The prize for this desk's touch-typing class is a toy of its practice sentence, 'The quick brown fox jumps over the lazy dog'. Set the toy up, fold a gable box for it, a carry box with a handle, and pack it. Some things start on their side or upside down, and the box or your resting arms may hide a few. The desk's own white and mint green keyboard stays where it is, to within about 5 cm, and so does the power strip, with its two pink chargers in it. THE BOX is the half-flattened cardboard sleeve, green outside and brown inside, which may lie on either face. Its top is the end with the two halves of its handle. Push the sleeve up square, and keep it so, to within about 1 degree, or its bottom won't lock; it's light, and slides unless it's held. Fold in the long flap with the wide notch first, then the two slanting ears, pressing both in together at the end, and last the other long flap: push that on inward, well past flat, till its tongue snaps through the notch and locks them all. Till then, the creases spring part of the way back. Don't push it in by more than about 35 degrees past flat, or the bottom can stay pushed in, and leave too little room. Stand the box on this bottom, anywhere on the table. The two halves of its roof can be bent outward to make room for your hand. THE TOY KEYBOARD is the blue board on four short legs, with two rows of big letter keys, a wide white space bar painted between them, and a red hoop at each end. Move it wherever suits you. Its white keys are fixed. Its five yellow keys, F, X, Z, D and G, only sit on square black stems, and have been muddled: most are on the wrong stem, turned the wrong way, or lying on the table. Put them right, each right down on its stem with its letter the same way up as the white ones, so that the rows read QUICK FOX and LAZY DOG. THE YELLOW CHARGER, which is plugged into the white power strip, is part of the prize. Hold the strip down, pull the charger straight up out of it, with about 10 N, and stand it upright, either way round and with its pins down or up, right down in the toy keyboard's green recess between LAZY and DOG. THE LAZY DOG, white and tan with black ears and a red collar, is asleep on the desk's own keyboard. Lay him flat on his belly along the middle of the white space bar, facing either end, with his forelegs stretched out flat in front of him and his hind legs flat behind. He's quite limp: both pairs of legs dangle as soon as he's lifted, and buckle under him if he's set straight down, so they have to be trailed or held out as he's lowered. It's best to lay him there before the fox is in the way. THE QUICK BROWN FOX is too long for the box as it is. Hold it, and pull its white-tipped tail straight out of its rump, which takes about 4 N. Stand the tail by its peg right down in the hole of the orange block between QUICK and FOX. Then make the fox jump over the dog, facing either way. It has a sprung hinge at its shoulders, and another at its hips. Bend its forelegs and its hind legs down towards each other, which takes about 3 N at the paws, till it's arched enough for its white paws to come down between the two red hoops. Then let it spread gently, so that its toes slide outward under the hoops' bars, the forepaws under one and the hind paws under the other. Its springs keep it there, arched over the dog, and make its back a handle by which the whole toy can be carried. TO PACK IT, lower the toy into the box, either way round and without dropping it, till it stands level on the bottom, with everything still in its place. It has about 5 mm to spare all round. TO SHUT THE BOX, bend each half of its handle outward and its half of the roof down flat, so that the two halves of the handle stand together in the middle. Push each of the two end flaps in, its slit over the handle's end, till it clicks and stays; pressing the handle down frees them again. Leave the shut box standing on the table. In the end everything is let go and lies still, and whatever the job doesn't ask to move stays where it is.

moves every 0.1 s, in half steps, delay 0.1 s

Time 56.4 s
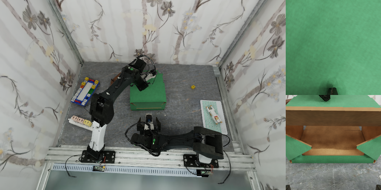C560 R511714333499533594600500501094 L505711386535591520550500413000

R508432496480496492500 L469598444462502525500
R512446496478496486500 L469598444462502525500
R514452512478498486500 L469598442462504525500
R514452530480498486500 L469598444462502525500
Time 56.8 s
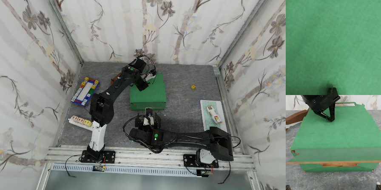C560 R509698333497537593600503502094 L505711386535591520550500413000

R513466534482498488500 L469598444462502525500
R509486550486496488500 L469598444462502525500
R503504564488494490500 L469598444462502527500
R499514552490494490500 L469600444462502527500
